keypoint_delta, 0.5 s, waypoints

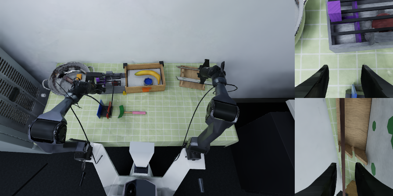R 341 770 589, -5 77 64, -13 63 -77, 21. L -288 805 475, 1 88 47, 100 1 -3, 39. Camera 938, 2 89 46, 100 -2 0

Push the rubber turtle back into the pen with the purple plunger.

R500500500499503497500497504 L490480592495500506486501493
